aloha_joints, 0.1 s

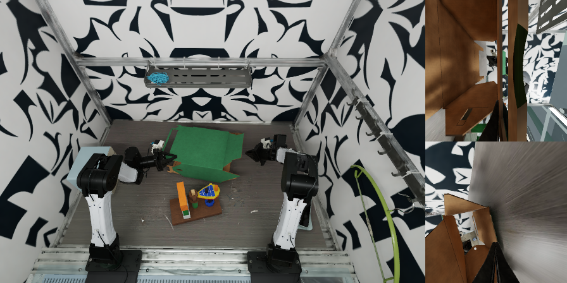R joints -9 123 76 -11 -50 40, 486 -249 60, 45 70 -55, -31 -46 -83, 0. L joints -5 126 52 74 73 -90, 411 113 126, 22 -97 0, 1 0 100, 2. Camera -114 -63 914, 62 0 -78, 1 -100 1
[-0.081, 2.199, 0.912, 1.291, 1.271, -1.574, 0.03, -0.155, 2.152, 1.330, -0.194, -0.865, 0.693, 0.00]

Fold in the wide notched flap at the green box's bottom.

[-0.084, 2.202, 0.918, 1.285, 1.281, -1.581, 0.00, -0.137, 2.195, 1.356, -0.123, -0.781, 0.786, 0.00]
